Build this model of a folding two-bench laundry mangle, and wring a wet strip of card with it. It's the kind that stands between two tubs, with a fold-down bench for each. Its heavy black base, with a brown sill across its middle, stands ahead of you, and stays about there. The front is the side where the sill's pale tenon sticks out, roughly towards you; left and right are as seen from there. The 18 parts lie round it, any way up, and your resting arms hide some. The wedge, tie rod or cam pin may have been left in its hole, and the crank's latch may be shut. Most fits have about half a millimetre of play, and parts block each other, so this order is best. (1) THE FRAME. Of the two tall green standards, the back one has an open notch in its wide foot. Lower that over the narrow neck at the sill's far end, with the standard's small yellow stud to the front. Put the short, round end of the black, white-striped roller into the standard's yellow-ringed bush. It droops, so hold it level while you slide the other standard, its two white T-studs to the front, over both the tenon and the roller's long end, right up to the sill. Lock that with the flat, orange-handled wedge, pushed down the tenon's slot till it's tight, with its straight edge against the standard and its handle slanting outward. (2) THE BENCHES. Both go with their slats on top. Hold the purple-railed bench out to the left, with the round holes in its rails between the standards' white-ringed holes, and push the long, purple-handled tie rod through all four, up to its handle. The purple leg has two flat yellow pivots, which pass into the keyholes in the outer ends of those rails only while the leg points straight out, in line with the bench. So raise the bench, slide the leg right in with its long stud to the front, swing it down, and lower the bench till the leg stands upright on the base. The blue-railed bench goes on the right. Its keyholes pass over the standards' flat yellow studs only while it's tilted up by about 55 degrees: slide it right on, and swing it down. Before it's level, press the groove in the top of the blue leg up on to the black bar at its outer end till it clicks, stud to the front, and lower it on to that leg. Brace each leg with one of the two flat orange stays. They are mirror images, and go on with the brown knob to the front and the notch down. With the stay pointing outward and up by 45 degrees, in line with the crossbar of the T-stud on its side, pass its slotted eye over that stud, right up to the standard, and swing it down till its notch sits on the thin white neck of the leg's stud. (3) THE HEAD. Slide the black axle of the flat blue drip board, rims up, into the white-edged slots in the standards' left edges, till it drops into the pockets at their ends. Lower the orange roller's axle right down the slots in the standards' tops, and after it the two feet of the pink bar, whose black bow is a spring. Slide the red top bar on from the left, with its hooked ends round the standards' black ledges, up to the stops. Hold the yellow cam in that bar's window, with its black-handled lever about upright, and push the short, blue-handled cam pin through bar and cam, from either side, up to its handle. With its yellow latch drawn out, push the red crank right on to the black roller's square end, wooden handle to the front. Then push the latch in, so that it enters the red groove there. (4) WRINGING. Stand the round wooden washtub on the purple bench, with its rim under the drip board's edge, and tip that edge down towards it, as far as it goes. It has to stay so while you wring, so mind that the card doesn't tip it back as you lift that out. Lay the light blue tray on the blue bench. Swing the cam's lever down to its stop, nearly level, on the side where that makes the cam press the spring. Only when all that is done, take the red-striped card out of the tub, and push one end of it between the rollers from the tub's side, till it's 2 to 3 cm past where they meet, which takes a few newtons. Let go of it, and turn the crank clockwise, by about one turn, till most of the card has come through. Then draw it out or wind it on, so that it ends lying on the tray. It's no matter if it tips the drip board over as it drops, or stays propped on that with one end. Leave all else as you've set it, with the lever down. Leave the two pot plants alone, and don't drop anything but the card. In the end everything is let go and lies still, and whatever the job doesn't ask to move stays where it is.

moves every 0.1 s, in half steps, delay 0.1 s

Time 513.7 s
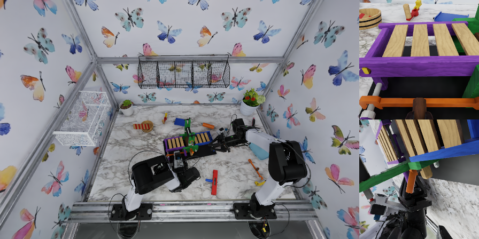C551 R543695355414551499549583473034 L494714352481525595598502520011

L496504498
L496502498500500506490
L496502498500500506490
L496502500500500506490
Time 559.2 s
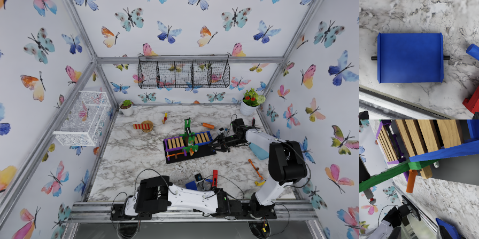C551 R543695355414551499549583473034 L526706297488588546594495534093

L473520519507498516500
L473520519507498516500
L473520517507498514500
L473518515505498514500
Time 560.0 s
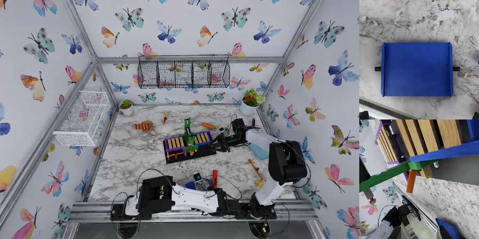C551 R543695355414551499549583473034 L523709299483586548594499535093

L496498500
hold
hold
hold
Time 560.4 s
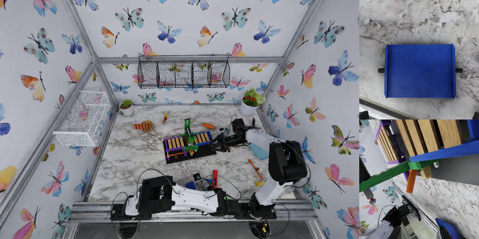C551 R543695355414551499549583473034 L523709299482586548594500535093

hold
L498516506
L493532514
L493542518
L503544520
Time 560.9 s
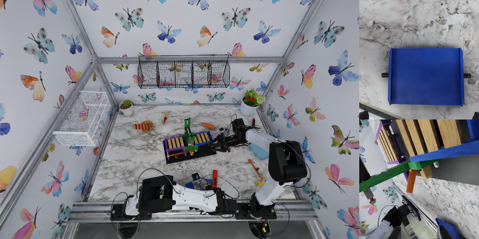C551 R543695355414551499549583473034 L520711301479585548593503535093

L511536517500502492500
L515530513500504492500
L516518507502504492500
L518510503502504492500
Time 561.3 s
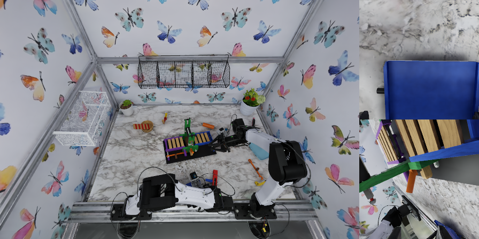C551 R543695355414551499549583473034 L519716303479585548593503536093

L514508501500502494500
L512508499
L510506498
L510506498
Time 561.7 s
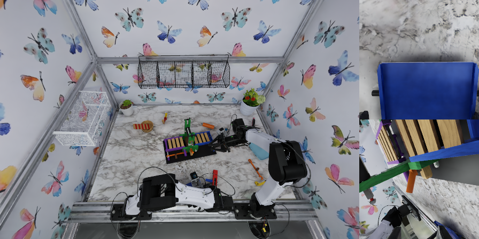C551 R543695355414551499549583473034 L520717304481585549593501536093

L508506498
L506504498
hold
hold
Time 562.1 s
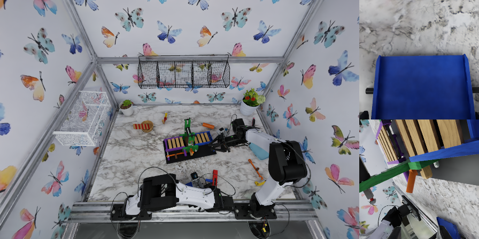C551 R543695355414551499549583473034 L521718304482585549594500535093

hold
hold
L500500500500500500460
L500500500500500500460
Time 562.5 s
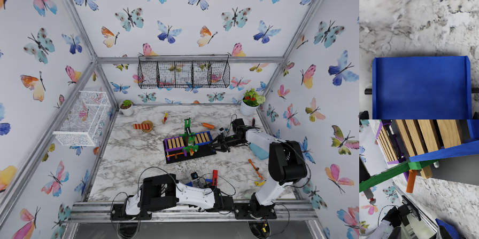C551 R543695355414551499549583473034 L521718304482586549594500535087

L500500500500500500460
L500500498500500500460
L500500500500500500460
L500490498
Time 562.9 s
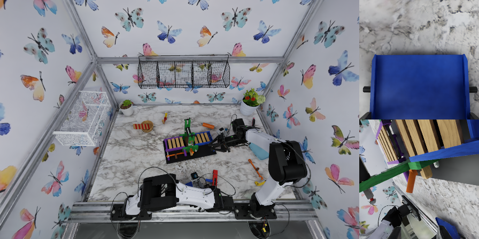C551 R543695355414551499549583473034 L521718304482586549594500535082

L500480496
L500466496
L500454498
L502436498
L502424498
L500434498
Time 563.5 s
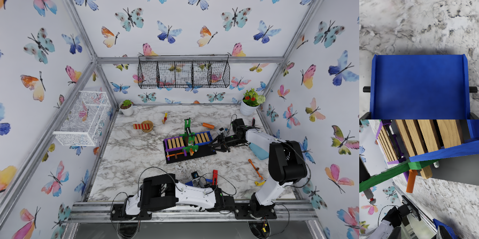C551 R543695355414551499549583473034 L521715304480585549594502535082

L500446500
L498460500
L500468498
L504468498
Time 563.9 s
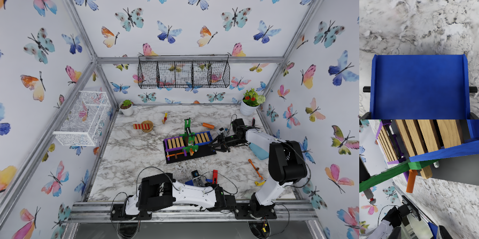C551 R543695355414551499549583473034 L520711304480585549594502535082

L506468498500500494490
L506472498500500494490
L502480500
L500492500
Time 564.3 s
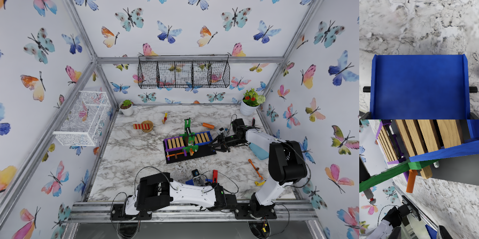C551 R543695355414551499549583473034 L521708304482585549594500535082

hold
hold
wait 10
L496498510494506502490
L489494518488512505490
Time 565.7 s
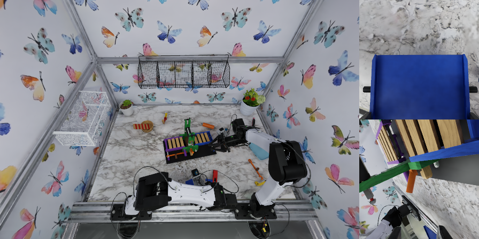C551 R543695355414551499549583473034 L521707304482585549594500535082

L485488523484518507490
L481482529480522507490
L470472541478522503490
L460466550476522501490
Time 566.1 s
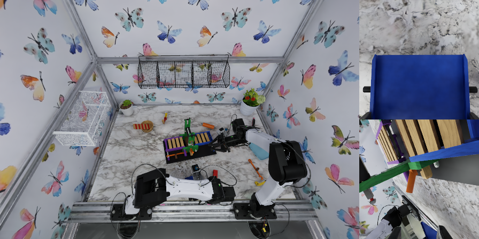C551 R543695355414551499549583473034 L519705308481588544596506529082

L451464558476522499490
L464472540482520499490
L462476536484524497490
L458476538482526495490
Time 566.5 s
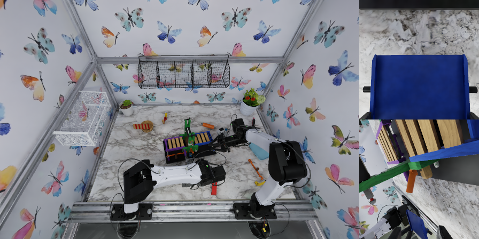C551 R543695355414551499549583473034 L512699318484591537597508522082

L448472546482528493490
L462472538486522491490
L462474532488526491490
L459476530490528492490
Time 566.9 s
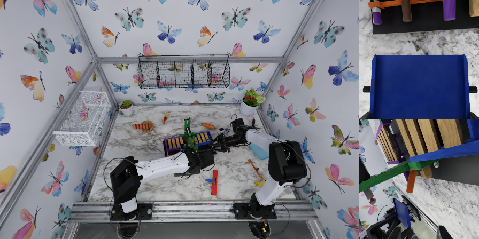C551 R543695355414551499549583473034 L505695326488594532599507514082

L444474537490530490490
L456476532492524490490
L459474528497528488490
L457476524499532488490
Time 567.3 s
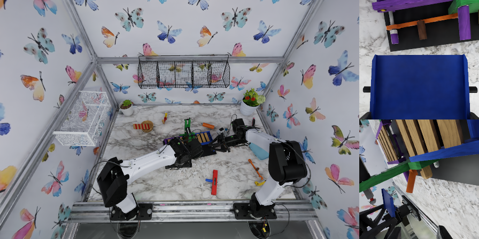C551 R543695355414551499549583473034 L496690332494595529600505505082

L443472527501536486490
L457476526503528486490
L459474522507532486490
L455478520509536488490
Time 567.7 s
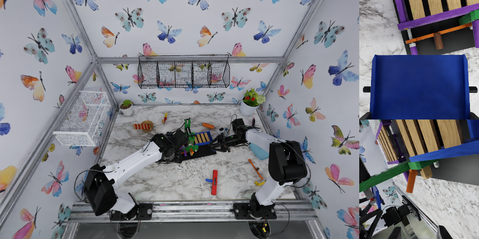C551 R543695355414551499549583473034 L485686337501596529600501495082

L441474521511540488490
L459474520513532489490
L461474516516536491490
L457476514520538491490
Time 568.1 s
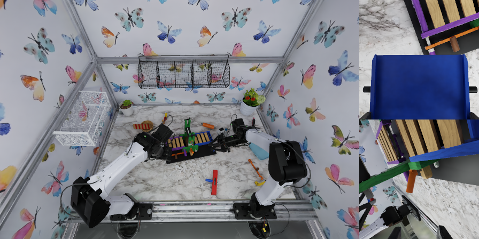C551 R543695355414551499549583473034 L475681339507595531599499483082

L445474515522536491490
L453468522526540493490
L469470529526548495490
L502484538520556497490
